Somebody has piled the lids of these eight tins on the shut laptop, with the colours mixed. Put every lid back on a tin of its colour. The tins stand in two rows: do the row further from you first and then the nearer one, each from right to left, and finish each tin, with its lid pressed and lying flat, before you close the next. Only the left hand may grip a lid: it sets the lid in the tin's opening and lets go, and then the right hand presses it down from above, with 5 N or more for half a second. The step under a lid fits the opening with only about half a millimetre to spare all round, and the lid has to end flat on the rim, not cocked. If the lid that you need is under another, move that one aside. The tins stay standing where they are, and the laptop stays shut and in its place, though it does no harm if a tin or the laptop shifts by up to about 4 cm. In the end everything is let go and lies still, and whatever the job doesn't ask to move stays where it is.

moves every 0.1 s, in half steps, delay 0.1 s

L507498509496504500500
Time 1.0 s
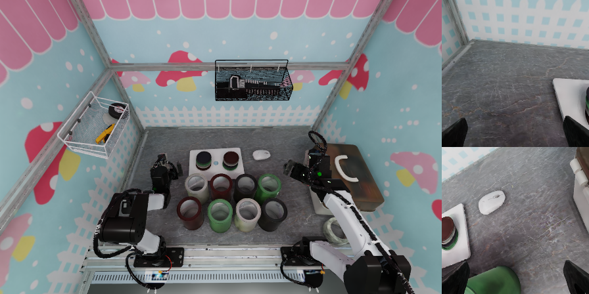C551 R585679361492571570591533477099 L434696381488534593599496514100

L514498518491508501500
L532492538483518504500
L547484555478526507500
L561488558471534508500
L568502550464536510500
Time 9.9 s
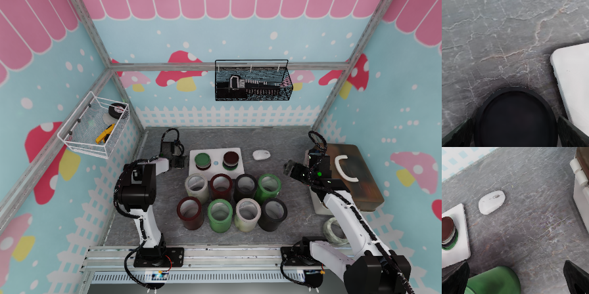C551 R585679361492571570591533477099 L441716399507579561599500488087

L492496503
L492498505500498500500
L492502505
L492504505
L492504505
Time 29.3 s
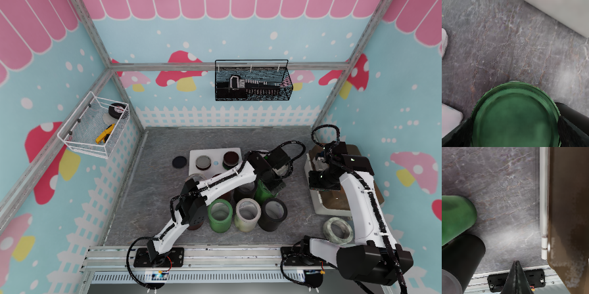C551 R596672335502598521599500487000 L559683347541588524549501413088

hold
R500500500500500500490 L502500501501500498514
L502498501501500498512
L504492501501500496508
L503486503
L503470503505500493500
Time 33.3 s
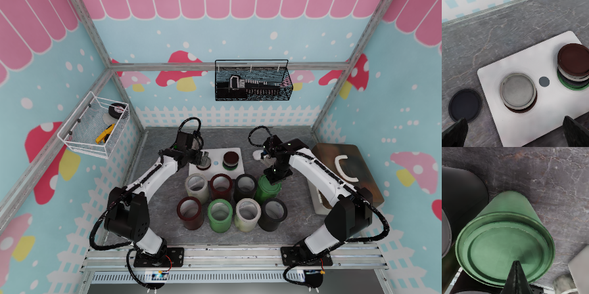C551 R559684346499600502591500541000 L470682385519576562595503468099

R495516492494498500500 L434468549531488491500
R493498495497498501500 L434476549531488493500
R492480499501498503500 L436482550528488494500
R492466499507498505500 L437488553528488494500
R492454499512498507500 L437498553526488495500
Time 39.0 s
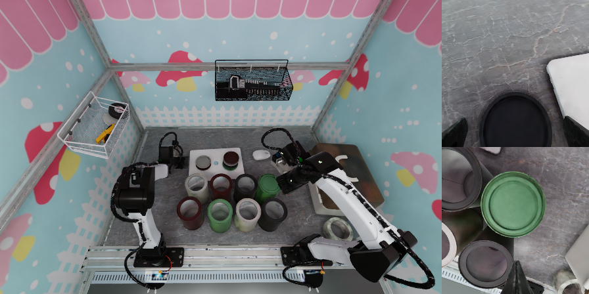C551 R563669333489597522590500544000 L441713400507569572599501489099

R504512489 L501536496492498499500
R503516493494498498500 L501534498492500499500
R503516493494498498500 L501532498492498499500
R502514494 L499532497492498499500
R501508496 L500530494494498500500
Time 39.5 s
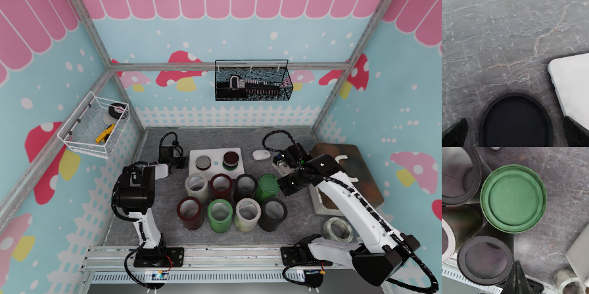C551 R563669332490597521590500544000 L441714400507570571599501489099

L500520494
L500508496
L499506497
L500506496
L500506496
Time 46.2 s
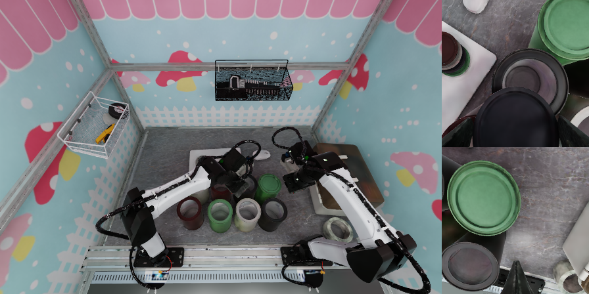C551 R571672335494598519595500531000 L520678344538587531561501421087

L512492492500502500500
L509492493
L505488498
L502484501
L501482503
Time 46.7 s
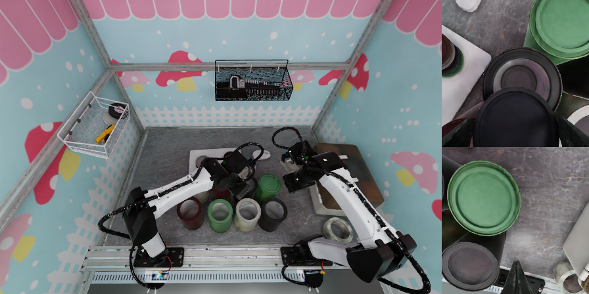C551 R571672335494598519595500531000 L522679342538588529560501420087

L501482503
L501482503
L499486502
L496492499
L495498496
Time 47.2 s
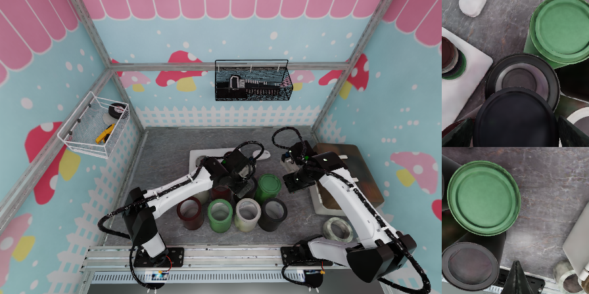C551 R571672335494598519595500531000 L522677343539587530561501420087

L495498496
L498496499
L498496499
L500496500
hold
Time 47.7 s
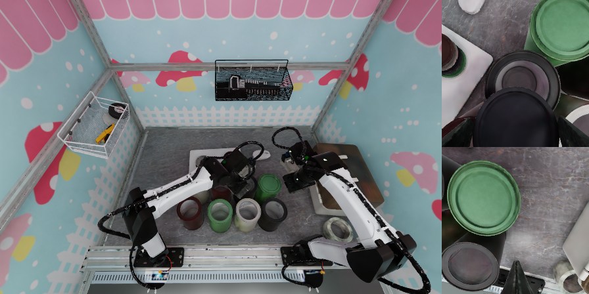C551 R571672335494598519595500531000 L522678342538588530561501421087

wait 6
L507496503501502498509
L513496505
L526496510
L537498514501504496500
L542508514
L538520513
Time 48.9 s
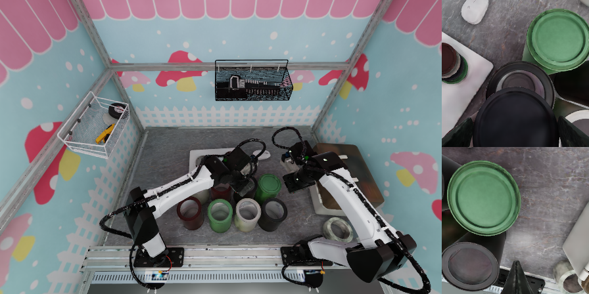C551 R571672335494598519595500531000 L525674344541586531560501420088

L534520511497504501500
L524516509
L520516510
L520518510
L520518510
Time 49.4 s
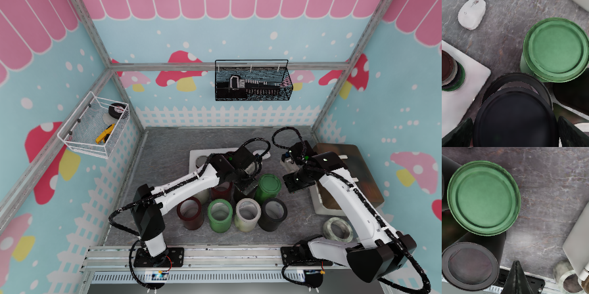C551 R571672335494598519595500531000 L529675345541586531559501420088

L518522509
L514524508497502503500
L513526505
L511526504496502505500
L511524504
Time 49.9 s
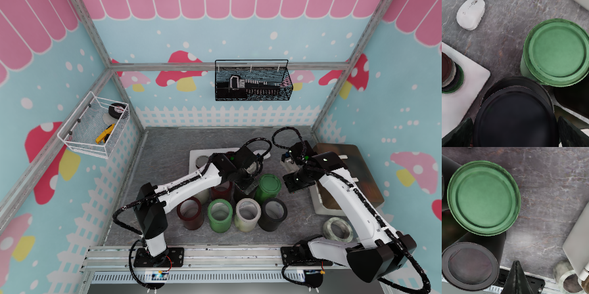C551 R571672335494598519595500531000 L530676346540586531559501420088

L511522504
L507520503
L508518501
L508518501
L506518500
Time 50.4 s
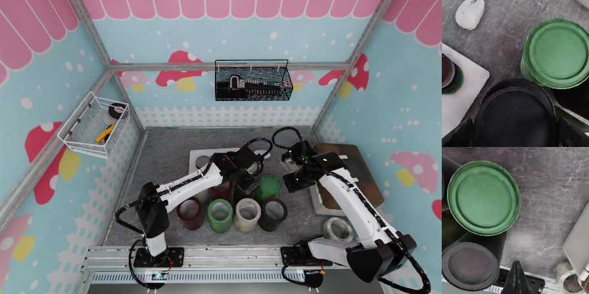C551 R571672335494598519595500531000 L531677346540587530559501420088

L503512499
L501504498
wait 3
L501502496
L501504498
L501508498
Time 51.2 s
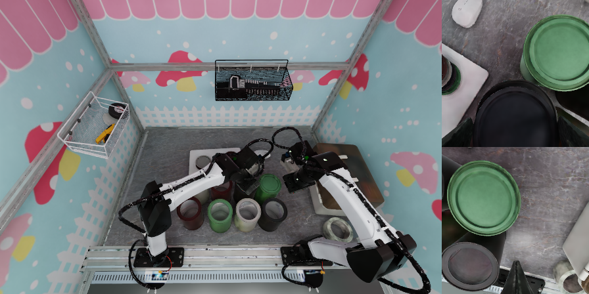C551 R571672335494598519595500531000 L531679346539587529559501419088

L500512500499500502500
L500516500
L500520500497500503500
L500524500496500505500
L500526500496500505500
L500524500496500505500
L498516499
L498512499
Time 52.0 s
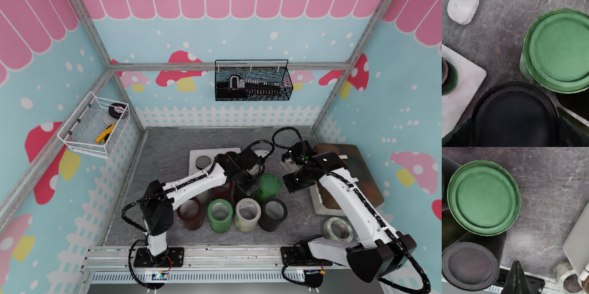C551 R571672335494598519595500531000 L532682347537588528559501419088

L498512499
L498512499
L498512499
L498512499
L498512499
L496510499
L494510498
L494510498
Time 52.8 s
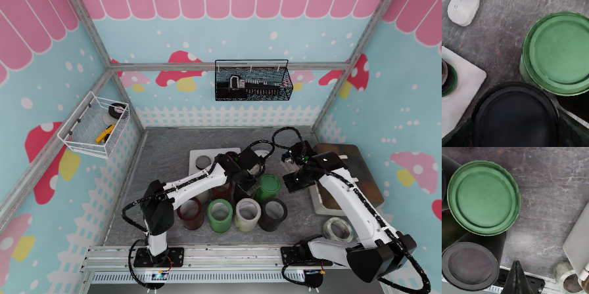C551 R571672335494598519595500531000 L532682347538588529559501419088

L495510496
L495510496
L495508496
L495508496
L495506496
L495506496
L494506498
L494504498
L496504499
L499502497
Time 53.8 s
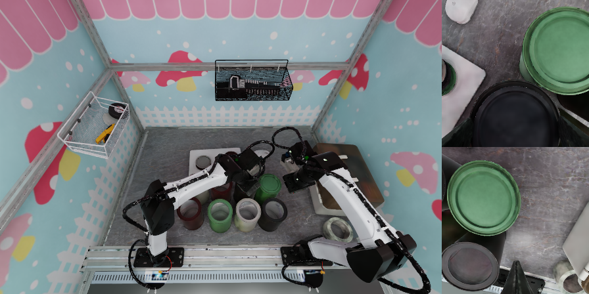C551 R571672335494598519595500531000 L532683347537589528559501419088

hold
hold
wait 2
L502504501
L500508500499500502500
L500508500
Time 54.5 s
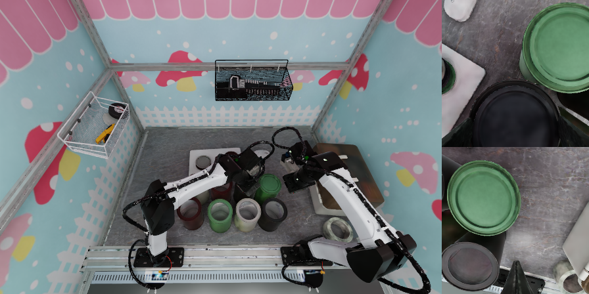C551 R571672335494598519595500531000 L532683346537589527559501419088

L499506502
L499506502
L499506502
L499506502
L499506502
L499504502
L497504501
L497504501
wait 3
R500500500500500500490 L500500500500500500514
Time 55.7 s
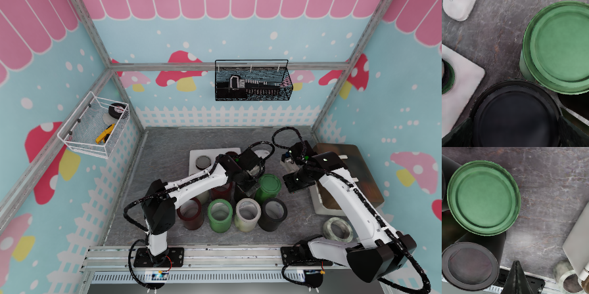C551 R571672335494598519595500531000 L532684346536589527559501419088

L500500500500500500512
L498496499500500500507
L501492498
L500476500502500494500
L500458500506500490500
L500430500510500485500
L501404498514500480500
L501406498514500482500
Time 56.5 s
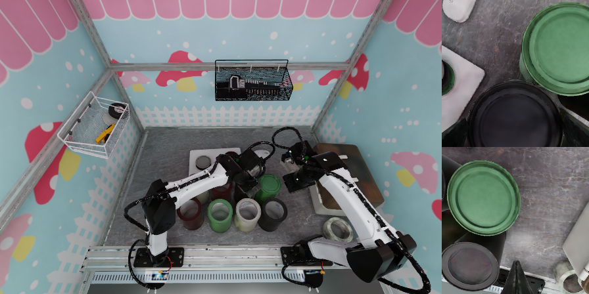C551 R571672335494598519595500531000 L532684346536589527558501419099

L502408501514498480500
L508408507515498478500
L512406509516498476500
L513406510516500474500
L515406510516500474500
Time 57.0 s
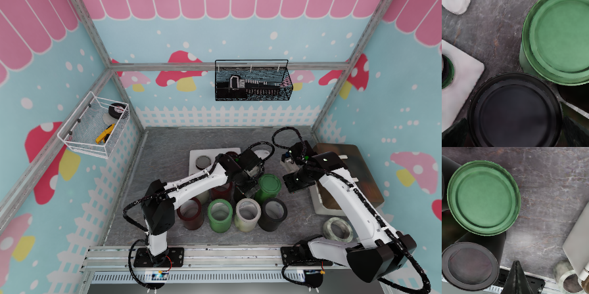C551 R571672335494598519595500531000 L530683345534591526558501419099

L513410527520496471500
L512424541520494471500
L497456559517488479500
L479484577512484485500
L462500586511480489500
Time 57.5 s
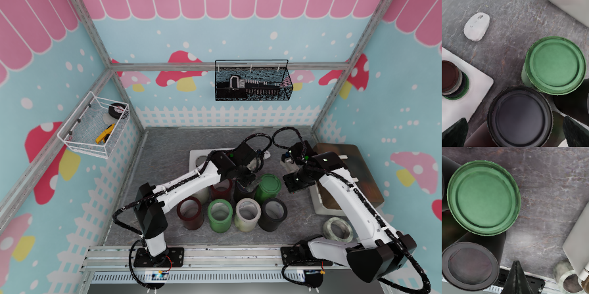C551 R571672335494598519595500531000 L531671350544583535561501421099

L457506584510480491500
L456510580509482493500
L459504578510484491500
R489500502498496499500 L460504581513484490500
R476502506498494499500 L460510581512484492500
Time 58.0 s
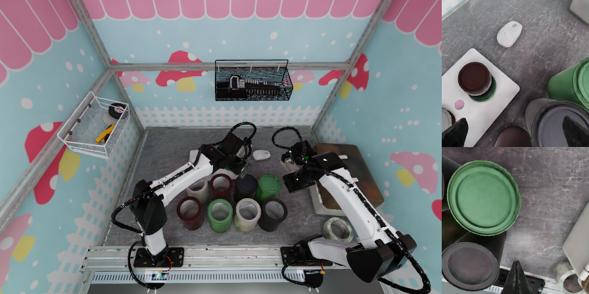C551 R571672335494598519595500531000 L523671364542579544571501429099

R454500514498488499500 L461518579510484491500
R434496521500482500500 L463524580510484491500
R420492529504480501500 L464536581509484493500
R419490531506480502500 L464548581507484494500
R419490533506480502500 L466556581507486494500
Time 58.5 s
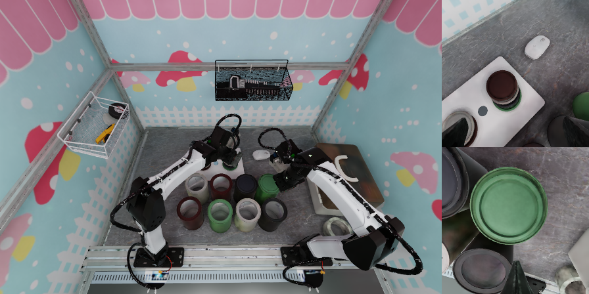C551 R561674336493599513591501541000 L513671380540573556580502440099

R418490535507480503500 L464562581506484496500
R418490535506480502500 L464564581507486494500
R416492534506480502500 L467562579507486492500
R416494534506480502500 L470572572507486492500
R417498530504478501500 L475582563507488494500
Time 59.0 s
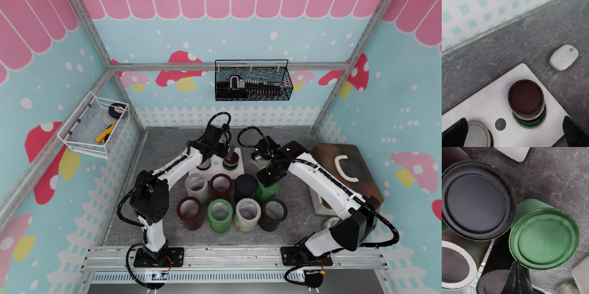C551 R546674341492599511584501554000 L505678394536569563586502450099

R421510527501478498500 L483596545501492496500
R423518526499478497500 L486604531499494497500
R441528520495482496500 L485598511493496502500
R456530515496486494500 L484592496488496504500
R470522510497490497500 L489564496490498503500
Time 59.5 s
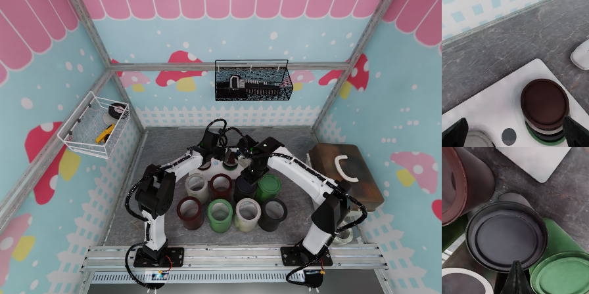C551 R533679345494600506577501563000 L501692399533569564588502453099

R476514506498492499500 L492548499493498502500
R481508505502494501500 L492540503
R483510506503496503500 L492538503
R489520500499496497500 L492538503
R497534490490496492500 L492538503
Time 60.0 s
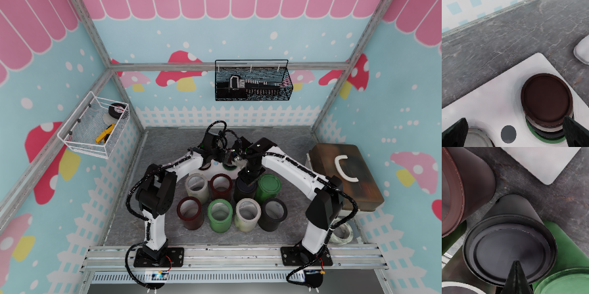C551 R531683346496600504576501565000 L501694398532570563588502453099

R505546482484496485500 L493536502
R509556476481496482500 L496526499
R506556479482496485500 L500508500
R506556479482496485500 L502496501
R506554479482496485500 L502494501
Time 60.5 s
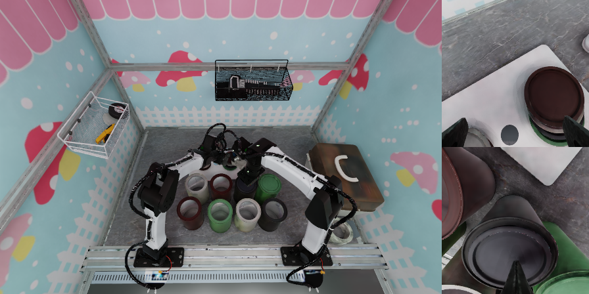C551 R531684346496600504576501565000 L500700399531572562589501454099

R506554479482496485500 L502496501
R506554479482496485500
R506554479482496485500
R501538486489496489500
R494522493493496495500
R491504496498496499500
R487490499502496501500
R486482503503496503500
R486472503507496505500
R487468501507496505500
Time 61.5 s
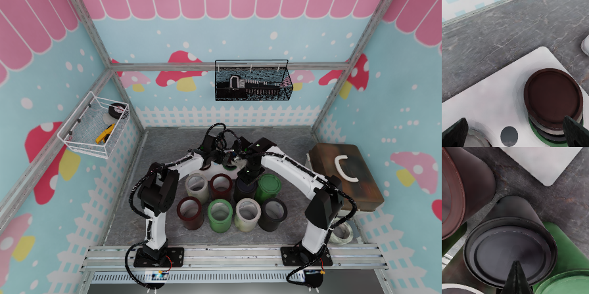C551 R530683346495600504576501565000 L500699399532572562589501454099

R490468498507496505500
R493468497507496505500
R493466497506496507500
R493462497508496507500
R492458499510496508500
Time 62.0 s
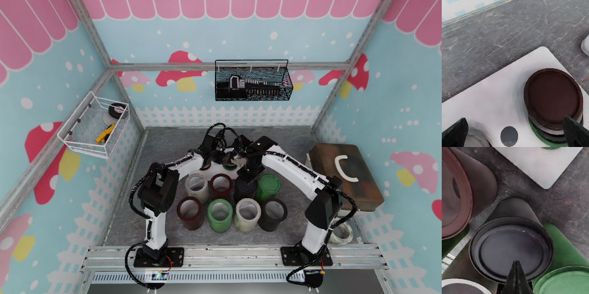C551 R530680347494600506576501565000 L500699399532572562589501454099

R492458499512496509500
R493462497510496508500
R493466495510496508500
R493470497508496507500
R493472495507496505500
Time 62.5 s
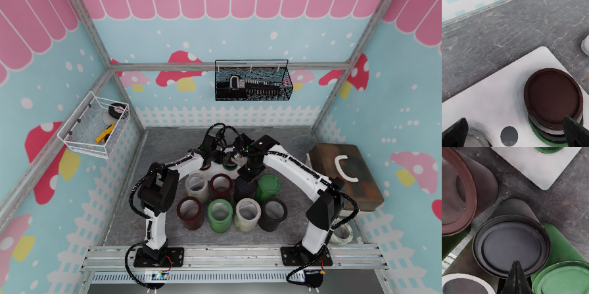C551 R530678347493600507576501565000 L500699399531572562589501454099

R493476497507496505500
R493476497507496505500
R494478498507496505500
R496482499505498504500
R500490500 L500496500
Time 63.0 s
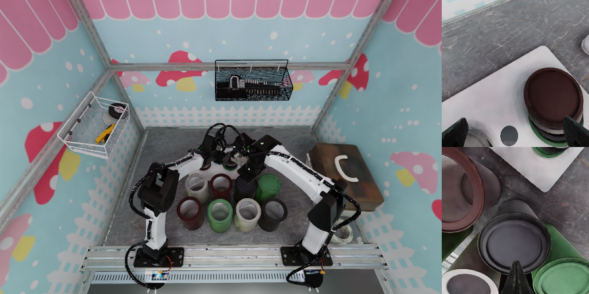C551 R529676346491599509575501566000 L500699399531572562589501454099

hold
R500504500
R500504500
R500504500
R500504500
R500504500
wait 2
R499504502
hold
R507500492 L513496505503504497500
R515498482502500501500 L525492508506508496500
R533492465505500504500 L545496507508514497500
R541486454506500507500 L557500507508518497500
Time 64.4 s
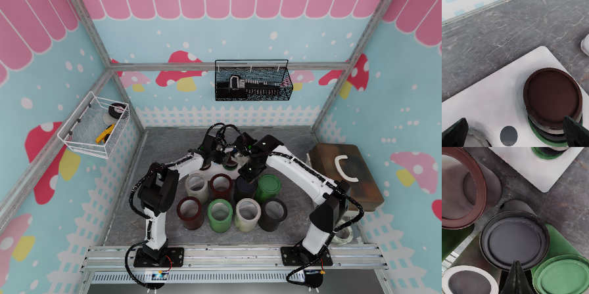C551 R530675345491599510575501566000 L500699399532572562589500453099

R537478461510500508500 L555508506506518496500
R526480472510500508500 L551520502503518499500
R519492478506500507500 L540528501500516500500
R519500479 L534526500500514500500
R517500483505500504500 L533524502502514501500
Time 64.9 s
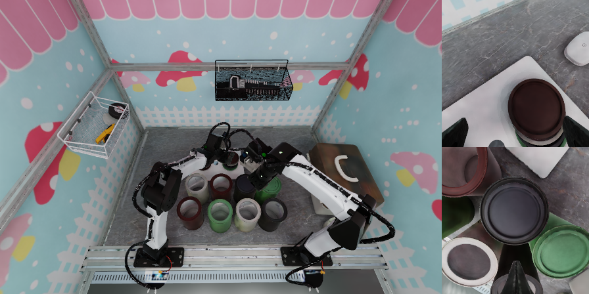C551 R537671338487598514575501566000 L507697399538569561585500447099

R514498486505500504500 L530522501502512501500
R511496487505500504500 L529522503502512501500
R511496489 L532522502500512500500
R511498489 L533522502500512500500
R507502492 L528522500500510500500
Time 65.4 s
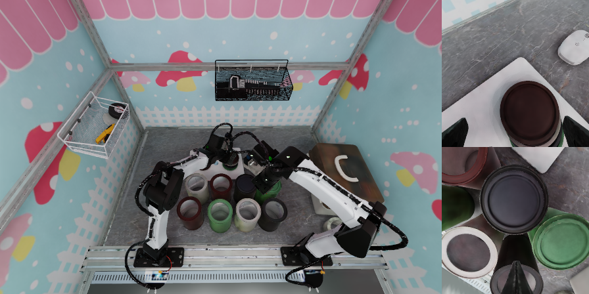C551 R540670334486598515575501566000 L510698399541569560583500444099

R504502495 L524526499499510502500
R503504497 L522526498499510502500
R503506497 L520526499499508502500
R503506497 L518524498499508502500
R503506497 L515522499499506502500
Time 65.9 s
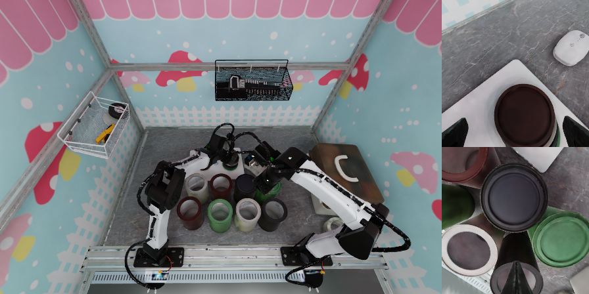C551 R540670334485598516575501566000 L512699399543569559581500441099

L514522501
L514522501
L514524501
L511522498
L507512498
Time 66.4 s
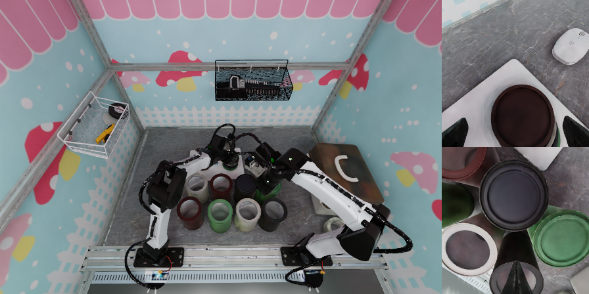C551 R541670333485598516575501566000 L513701399543570558580500440099

hold
L501496503
hold
hold
hold
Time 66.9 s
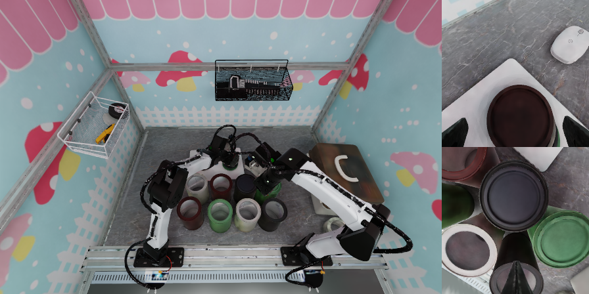C551 R541670333485598516575501566000 L514701399544569557579501439099

hold
L504506501
L509512504
L513520505
L513524505497500501500
L511522504
L509514505
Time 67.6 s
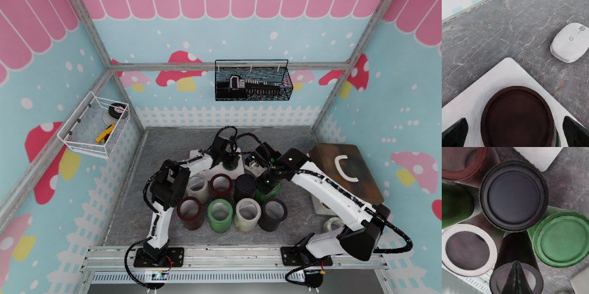C551 R541670333485598516575501566000 L516704399544570556579500438099

L507512505497498501500
L505512504
L503514503
L500518500497498503500
L500516500
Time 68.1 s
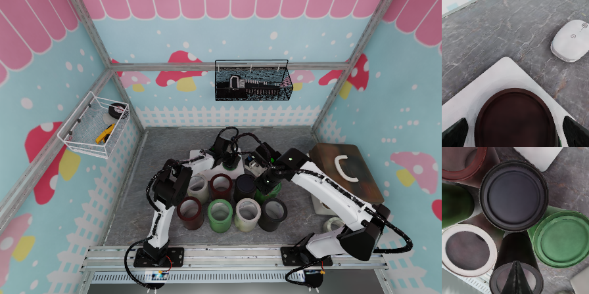C551 R541670333485598516575501566000 L517707400544571556578500438099

L500512500
L499506502
L499504502
L499504502
L499504502
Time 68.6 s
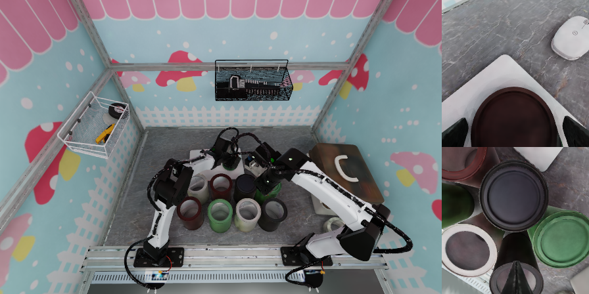C551 R541670333485598516575501566000 L517708400544571555578500438099

L497504501
hold
hold
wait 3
R500500500502500501507 L498502499497498501495
L499502497497498501495
